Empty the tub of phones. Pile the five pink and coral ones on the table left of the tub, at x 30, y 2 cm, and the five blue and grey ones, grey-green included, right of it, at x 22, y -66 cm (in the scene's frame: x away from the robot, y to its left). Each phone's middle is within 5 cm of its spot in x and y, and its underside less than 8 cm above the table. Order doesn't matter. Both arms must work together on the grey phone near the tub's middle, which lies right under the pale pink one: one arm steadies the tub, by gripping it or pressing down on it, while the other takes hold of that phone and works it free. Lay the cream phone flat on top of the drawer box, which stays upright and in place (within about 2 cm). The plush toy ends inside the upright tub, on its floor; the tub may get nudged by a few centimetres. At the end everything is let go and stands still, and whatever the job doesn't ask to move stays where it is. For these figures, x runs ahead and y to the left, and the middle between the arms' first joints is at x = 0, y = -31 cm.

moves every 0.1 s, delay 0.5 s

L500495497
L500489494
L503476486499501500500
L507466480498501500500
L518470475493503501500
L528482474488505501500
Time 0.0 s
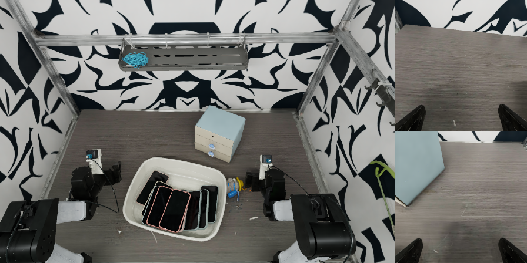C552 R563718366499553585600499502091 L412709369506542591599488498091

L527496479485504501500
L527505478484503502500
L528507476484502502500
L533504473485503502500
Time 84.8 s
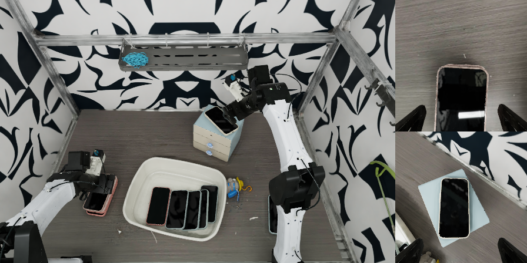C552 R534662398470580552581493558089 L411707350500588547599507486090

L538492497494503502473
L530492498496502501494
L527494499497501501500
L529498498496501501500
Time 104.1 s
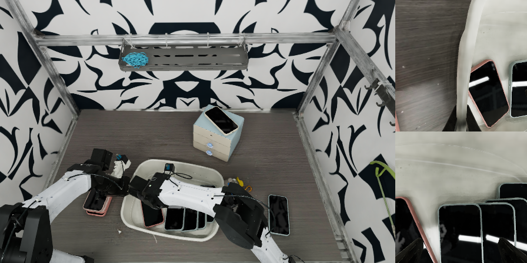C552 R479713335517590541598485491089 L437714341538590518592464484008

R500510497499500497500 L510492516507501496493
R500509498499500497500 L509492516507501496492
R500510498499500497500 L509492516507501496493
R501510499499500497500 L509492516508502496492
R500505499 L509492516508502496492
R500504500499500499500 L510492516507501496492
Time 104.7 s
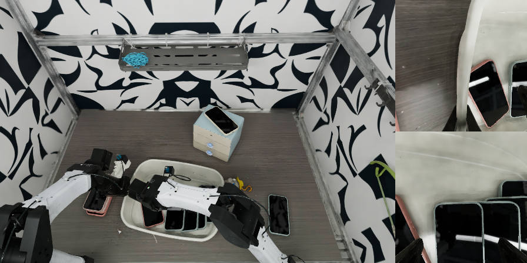C552 R480717334521590539598481492089 L437714341538590518592464484008

R500505500499500499500 L509492516507501496492
R500506500 L509492516507501496493
R501508500499500498500 L509492516507502496492
R501508499499500498500 L510492516508502496492
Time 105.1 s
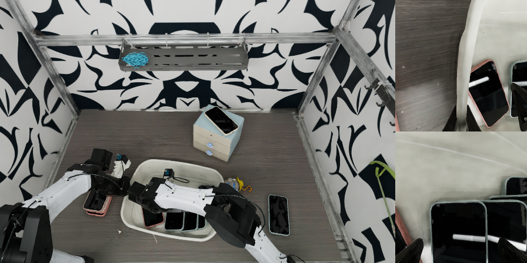C552 R481721334524589538597478492089 L437714341538590518592464484008

R501508500 L509492516507501496492
R500505500 L509492516507501496493
R500504500 L509492516507501496492
R500504500 L509492516507501496492
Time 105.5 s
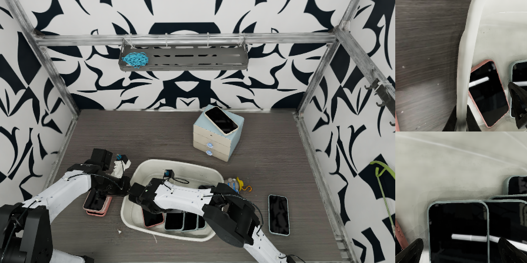C552 R481723334525589537597476493089 L437714341538590518592464484008

R500504500 L509492516508501496493
R500504500 L509492516507502496493
R500504500 L509492515507502496492
R500503500 L508492515507501496492
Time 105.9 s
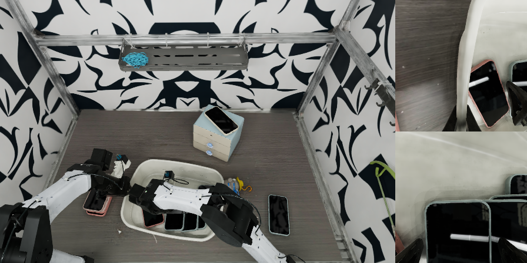C552 R481724333526589537597475493089 L437714341539590518592464484008

R500503500 L508492515507501496492
R500503500 L507492514507501496492
R500503500 L507492514507501496492
R500503500 L507492514507501496492
R500503500 L507492514507501496492
R500503500 L507492514507501496492
R500503500 L507493514507501496493
R500503500 L507493514507501496492
R500503499 L507493513506501496492
R500502499 L506493512506501497492
R500502499 L505493511506501497492
R500502499 L505493511505501497492
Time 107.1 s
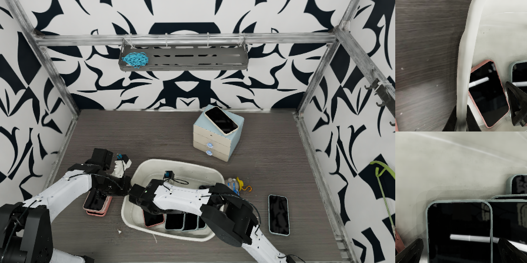C552 R481724334526589537596475493089 L438714341539590519592464484008

R500502499 L504493510505500497492
R500502498 L504493510505500497492
R500502498 L504493510505500497492
R500502498 L504493510505501497492
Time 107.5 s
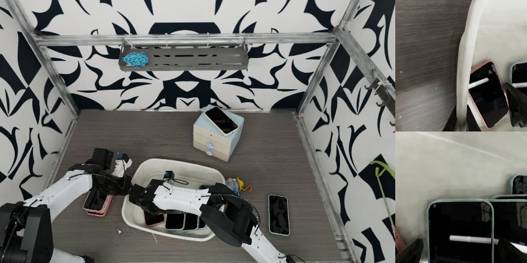C552 R481724334527589538596474493089 L439714342539590520592464483008

R500502498 L504493510505501497492
R500502498 L504493510505500497492
R500502498498500500460 L504493510505500497492
R500502498498500500460 L504493510505500497492
R499500499499500500460 L504493509505500497492
R499500499499500500460 L504493509505500497492
R499500500499500500460 L504493509505500497492
R498494501500500502490 L503493509505500497492
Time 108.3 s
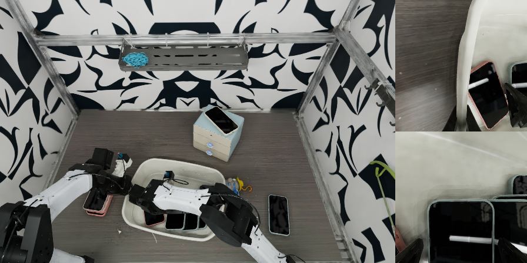C552 R481724334527589537596474493074 L439714342540590520591464483008

R497488501500500503490 L503493509505500497492
R499473503502501506490 L503493509505500497492
R502459505503501509490 L503493509505500497492
R502460504503500509490 L503493509505500497492
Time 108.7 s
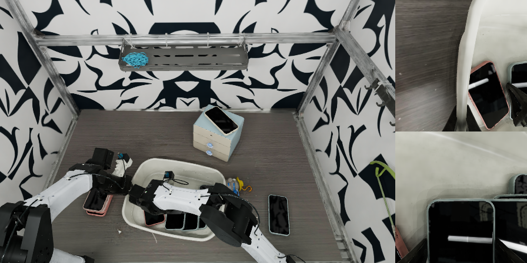C552 R481724334527589537596474493074 L439714342540590520591463482008

R511451505504500509490 L503493508504500498492
R520447506504501509490 L502493507504500498492
R528446506504501507490 L501494506503500499492
R532446506504500507490 L501495505
R534449505503499506490 L500495504
R538453503502499505490 L500495504
R527463503502499504490 L500495503
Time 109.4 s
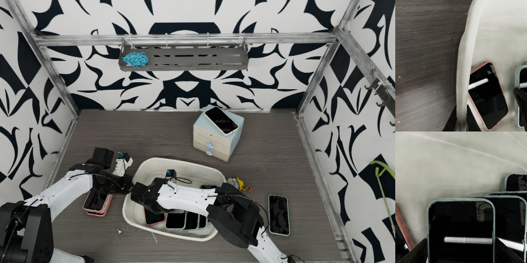C552 R485718333523590537597479492074 L439714343541589521591463481008

R529468502502499504490 L500496503501499499537
R533472500502498504490 L499496503501499499537
R541471500502499504490 L498498499499499500527
R529470503504499505490 L493504489494499504500
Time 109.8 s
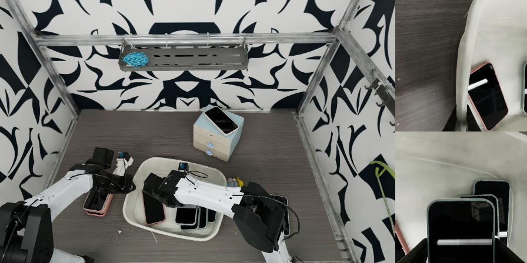C552 R495707334519591538598483489074 L440714344541588522591462481008

R527473505505498506490 L491507484491498505500
R531480503504498505490 L489509482491498506500
R540483501503498505490 L489510481490498506500
R529481505504499505490 L489510481490498506500
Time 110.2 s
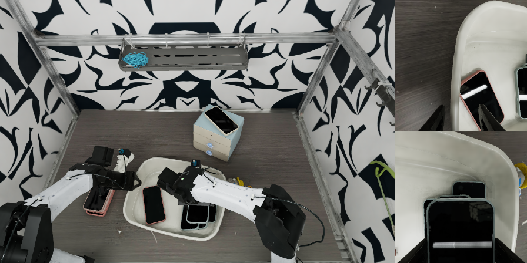C552 R507704332520591535598483488074 L442711349546584529588460476044

R526480506506498506490 L487506479489498506500
R527483506506497506490 L485503477489498506500
R537485503505497506490 L483499476489498506500
R528483505505498505490 L484501475489498507500
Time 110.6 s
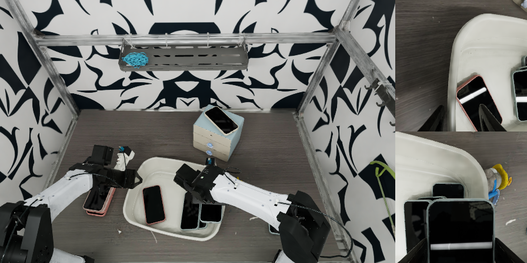C552 R519701332520592534598484487074 L443710350547583531588459475045

R525482507506497506490 L481494472489497507500
R526484508506496506490 L479488469488496508500
R536486507506497506490 L477481467488495508500
R540485508507497506490 L483480468488493510500
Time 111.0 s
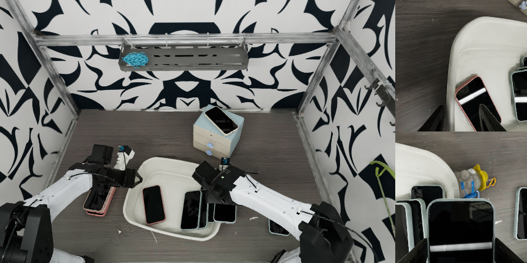C552 R530701332518592534598486485074 L443709350548582531588459475045

R537485509508495506490 L489486466487489511500
R536487510508494506490 L493491466486486513500
R521487510508494504490 L491501468485488512500
R519492511509493504490 L492504470486486513540
